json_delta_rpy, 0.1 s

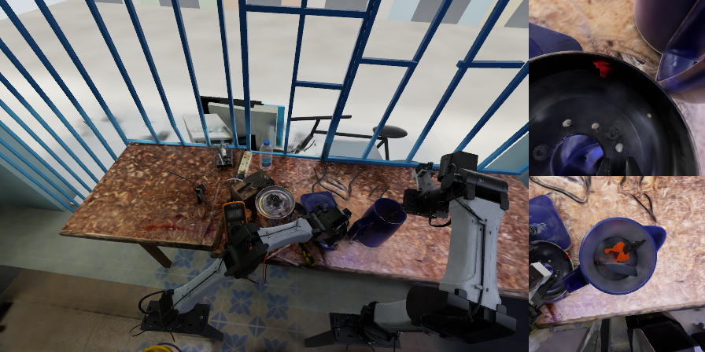R 286 -403 311, 39 -8 -92, -18 -98 1, 25. L 324 -245 44, 35 -49 -79, -82 -58 0, 13. Camera -83 30 858, 65 2 -76, 6 -100 2

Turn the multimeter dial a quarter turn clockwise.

{"right": {"position": {"x": 0.1, "y": 0.3, "z": 0.1}, "grip": 0.25}, "left": {"position": {"x": -1.5, "y": 2.0, "z": 8.5}, "rotation": {"roll": 0.7, "pitch": 0.2, "yaw": -0.1}, "grip": 0.13}}
